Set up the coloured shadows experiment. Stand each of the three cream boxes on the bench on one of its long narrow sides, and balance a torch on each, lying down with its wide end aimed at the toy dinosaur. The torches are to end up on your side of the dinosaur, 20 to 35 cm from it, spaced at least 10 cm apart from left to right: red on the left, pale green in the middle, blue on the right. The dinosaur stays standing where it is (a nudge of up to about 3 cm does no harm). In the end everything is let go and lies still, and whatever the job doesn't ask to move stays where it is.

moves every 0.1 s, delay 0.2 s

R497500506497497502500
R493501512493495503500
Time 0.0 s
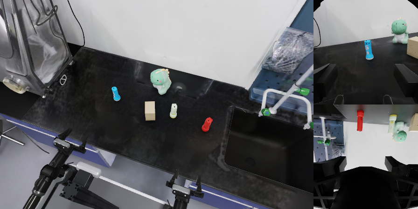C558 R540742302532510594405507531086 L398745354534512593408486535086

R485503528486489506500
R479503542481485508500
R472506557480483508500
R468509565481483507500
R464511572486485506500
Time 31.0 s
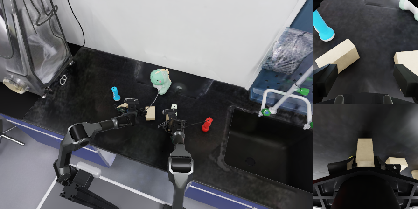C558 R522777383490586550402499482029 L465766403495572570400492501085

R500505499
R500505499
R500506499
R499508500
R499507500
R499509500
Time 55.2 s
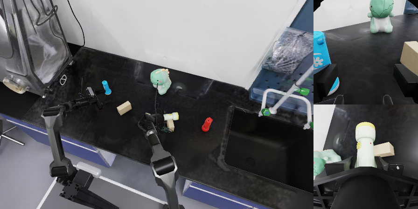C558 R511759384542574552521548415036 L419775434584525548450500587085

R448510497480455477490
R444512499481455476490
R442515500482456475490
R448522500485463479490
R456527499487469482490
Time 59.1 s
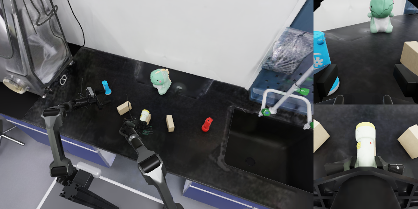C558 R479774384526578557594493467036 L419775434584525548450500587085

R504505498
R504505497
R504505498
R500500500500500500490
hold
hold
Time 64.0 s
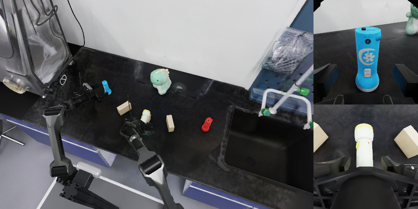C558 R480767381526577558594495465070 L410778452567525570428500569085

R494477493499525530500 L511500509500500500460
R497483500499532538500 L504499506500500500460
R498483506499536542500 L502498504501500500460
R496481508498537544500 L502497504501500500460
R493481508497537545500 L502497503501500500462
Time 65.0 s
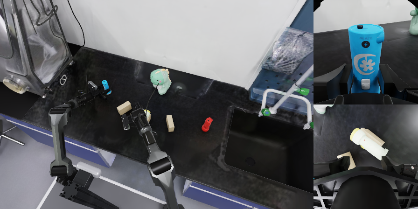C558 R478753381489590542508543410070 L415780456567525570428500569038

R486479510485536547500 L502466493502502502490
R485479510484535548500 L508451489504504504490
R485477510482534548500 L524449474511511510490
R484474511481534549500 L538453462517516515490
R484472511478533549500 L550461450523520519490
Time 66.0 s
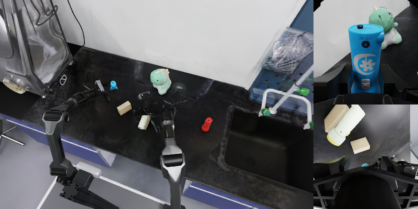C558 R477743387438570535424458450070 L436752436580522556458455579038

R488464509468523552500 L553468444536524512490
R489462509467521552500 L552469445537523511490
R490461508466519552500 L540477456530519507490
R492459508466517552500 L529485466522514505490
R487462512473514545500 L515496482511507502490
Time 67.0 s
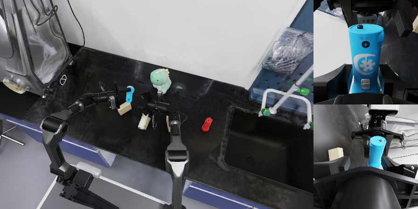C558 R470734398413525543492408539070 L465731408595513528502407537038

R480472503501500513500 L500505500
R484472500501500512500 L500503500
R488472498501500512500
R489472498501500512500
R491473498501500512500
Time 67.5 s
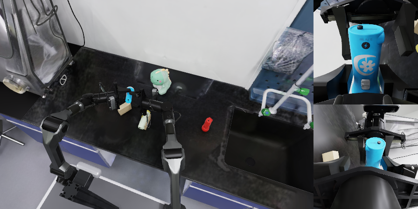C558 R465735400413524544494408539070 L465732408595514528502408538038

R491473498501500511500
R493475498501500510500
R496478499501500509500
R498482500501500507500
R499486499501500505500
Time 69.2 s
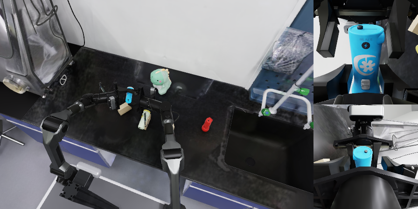C558 R462728400411514544504408538056 L465733408595513528502408539038

R499499501500500500464
R499498501500500500467 L500502500
R499498501500500501467
R499498501500500501467 L500502499501501501533
R499498501 L499502499501501501533
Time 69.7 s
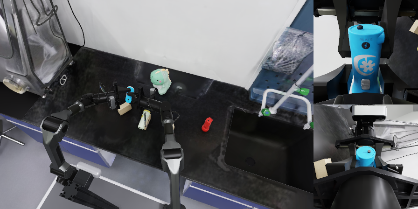C558 R462729400411516543503408539034 L465732408595513528500408540038

R499498501 L492501498501501501527
L484499497500500500508
R509509496500501494490 L472495493498497499500
R519515493502502487490 L462490490497494498500
R541528485505503472490 L470488487490483495500
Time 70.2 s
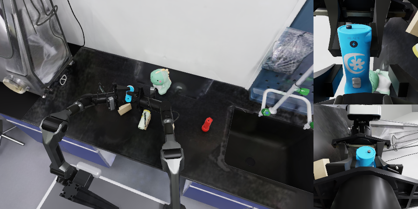C558 R462728400411515543503408538034 L461734406595514527502409540070

R561536480509504460490 L481490486482474492500
R574542478513503450490 L489497487473466489500
R578545479514502445490 L491503489467462488500
R576546481515499442490 L489508490462463486500
R575546484515497441490 L488510490459465485500
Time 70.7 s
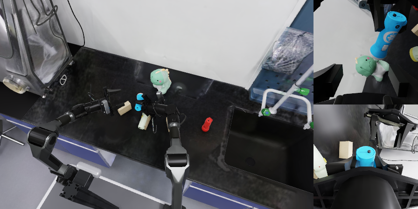C558 R481739389427552545456414528034 L454730399582516554477421557070

R574543487515494441490 L488512490457469484500
R573540489515491441490 L489513488456472484500
R570536492515487441490 L490512489456475483500
R568533494515483441490 L492508490458477482500
R556531499513481449490 L493507491458479481500
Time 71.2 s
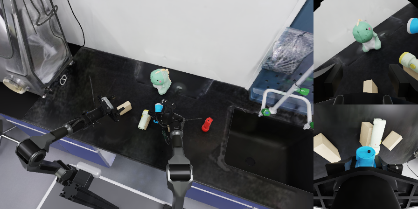C558 R507754378473583549407465507034 L448736394556542571433473569070

R546529503512481457490 L494508491459482482500
R529524508510486472490 L494508491459483481500
R517518511509490482490 L491509494459483481500
R509509514508493489490 L490511496458484481500
R506505514507494492490 L490514497457486480500
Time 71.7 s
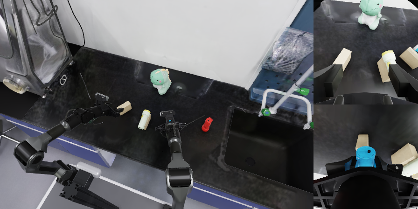C558 R521766373501585552401508488034 L445737388553565554416534542070

R506504513506495493490 L493512498466490484500
R506505513506495493490 L496508497474494488500
R505505513506495493490 L499506497485498494500
R505505513506495493490 L499506498491500498500
R505504511505496494490 L500507498495502501500
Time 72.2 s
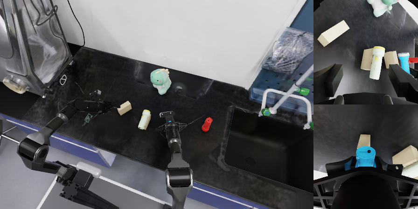C558 R522766374502584554401510487034 L442739388562570536424565506070

R504501508504497495490 L500507498496502502500
R502498506503498497490 L500507498496502502500
R501498504502499498490 L500508497496502502500
R500498502 L499507498497502502500
L498505499
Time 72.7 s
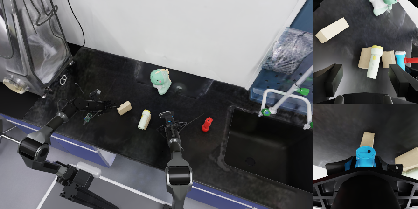C558 R523767376504582557403516484034 L443739388563570533425566504070

L498502500
hold
hold
hold
hold
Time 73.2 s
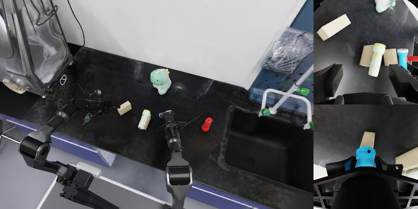C558 R523767376505582557403517484034 L442740387562572532424565504070

R500502500
R500505500
R500505500
R500508499
R500510498
R500509498
R500509498
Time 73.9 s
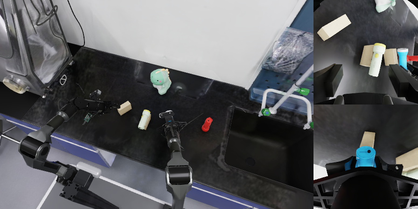C558 R523769377505582558403517484034 L442740387562572532424565504070

R500510498
R500508498
R500509498
R500510498
R500508498
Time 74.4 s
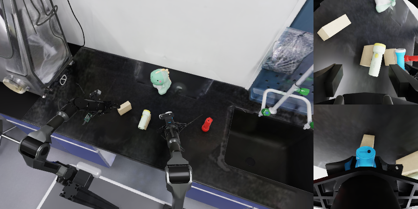C558 R523771376505582558403517484034 L442740387562572532424565504070

R500509498
R500510499
R500508499
R500507498
R500508497
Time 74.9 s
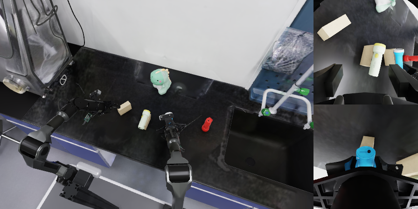C558 R523773377505581558403517484034 L442740387562572532424565504070

R500508496
R500507496
R500507496
R500507496
R500500500500500500490
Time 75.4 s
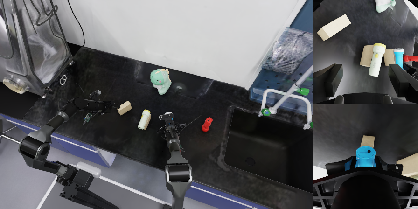C558 R523773377505581559403517484034 L442740387562572532424565504070

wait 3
R500500500500500500537
R500500499500500500537
R500499499500500500530
R500495501501500500510
R500486498
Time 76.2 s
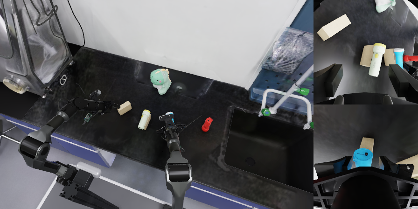C558 R523775376505581558403517484069 L442740387562572532424565504070

R500479495
R500465485502500499500
R499455477502499499500
R507463468507493494517
R515477464512488489517
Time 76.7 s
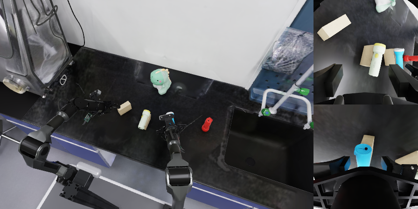C558 R523766373505580560403518484069 L442740387562572532424565504070

R531498467517487487508
R546509474522489488500
R561515488524497496500
R567515498524502505500
R572514511524506515500
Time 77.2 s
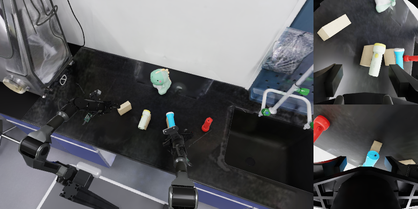C558 R534764359507568573409535476085 L442740387562572532424565504070

R575515518524509522500
R575513524525507526500
R577507529527506527500
R562501524524504522500
R547498516520502517500
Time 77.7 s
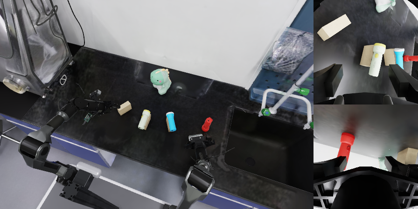C558 R568775365502542591401514495085 L442740387562572532424565504070

R526493509513501509500
R514489505509501504500
R508486503507501501500
R507486503507502501500
R507486503506502501500
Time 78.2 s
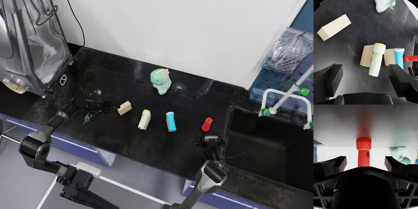C558 R578778369498531595400500498085 L442740387562572532424565504070

R508486502506502500500
R508488502505502500500
R506492501503502500500
R504495501
R502497501
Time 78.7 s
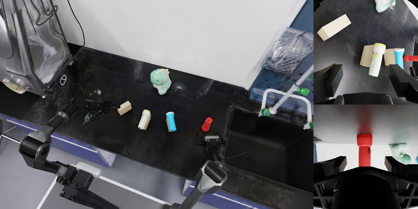C558 R579775369498526596400500498085 L442740387562572532424565504070

R501498500
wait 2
R500500506
R500501512
R499504525
R497511534499500501500
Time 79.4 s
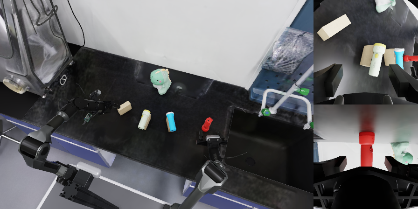C558 R581774370500524597400501500085 L442740387562572532424565504070

R495514535
R495514532
R496511524
R497508518
R498506510499500500460
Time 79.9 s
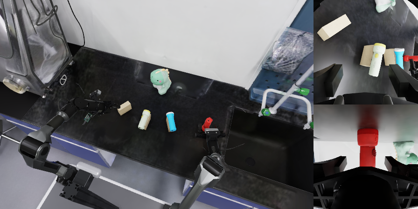C558 R580777383499524597400500499085 L442740387562572532424565504070

R498504506499500500460
R497503503499500500460
R497502503499500500460
R497501503499500500462
R497501502499500500465
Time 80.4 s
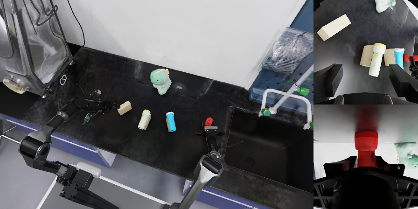C558 R580778385499524597400500500037 L442740387562572532424565504070

R498502502499500500465
R498501501499500500465
R498494499
R499486497
R494471496499498498490
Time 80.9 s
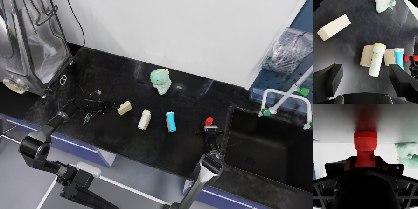C558 R580778386500525597400500500036 L442740387562572532424565504070

R487456497500496495490
R466453498501490485490
R448459499500485477490
R431468498501480470490
R424472497502477466490
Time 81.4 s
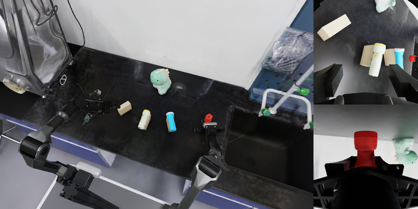C558 R573764385496526597401511493036 L442740387562572532424565504070

R423473497506476466490
R425474497508476467490
R426474498511476470490
R426474498513476472490
R425473499516476476490 L513499498495501495500
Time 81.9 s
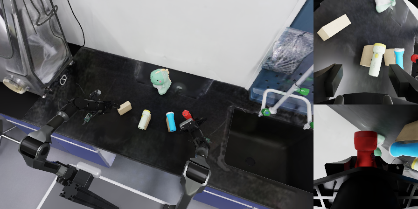C558 R541752386474525593424554464036 L442740387562572532424565504070

R425472499518475480490 L525498496490502491500
R426470500520474484490 L552491492480505481500
R428467502521474488490 L573484487471508473500
R443472501518480492490 L587474481465511466500
R458482501513485496490 L590467477462513463500
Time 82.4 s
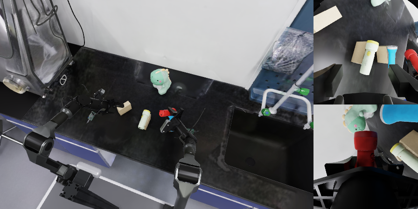C558 R509740387446514583459582460036 L455740388573566518434575495070

R479494501507492499490 L581466477467512467500
R493499502503497500490 L572467477472511471500
R500501502 L558475478482508480500
R502501502 L549482478490506487500
R502501502 L535483479495505491500
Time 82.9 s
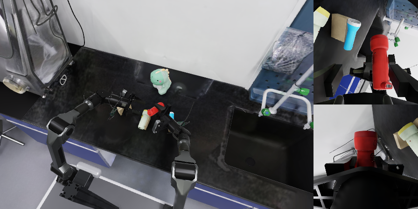C558 R498735386436507576468588464036 L487736385593536490463586466070

R502501502 L526483482497503493500
R502501502 L515480486498502494500
L509478486498503494500
L506477485498503494500
R498498500 L505476484498504494500
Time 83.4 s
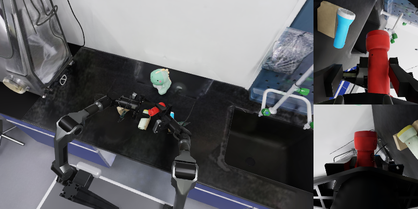C558 R499736387437508577467587464036 L495738384593534488464586465070

R498498499 L505476484498504494500
R498498499 L505476484498504494500
R498499499 L504479485498504494500
R498499499 L502483486499504496500
R498500499 L501488490500503497500
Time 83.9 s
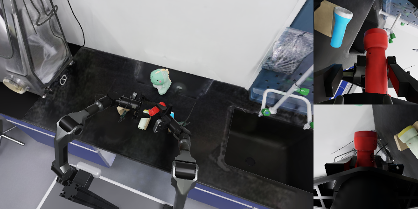C558 R499736387437507577467587465036 L497736382594531488467587463070

L499494496
R503501501 L497499503
R503501501 L497501505
R503501501 L497502504
R503501501 L498502503
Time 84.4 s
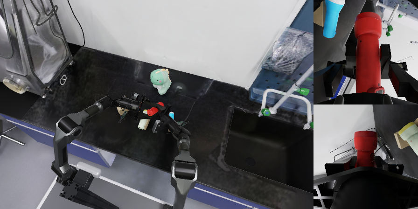C558 R498735387435506576467588465036 L498732379595528484468588464070

R503501501 L498502503
R503501501 L498501502
R502501501 L499502501
R502501501
R502501501
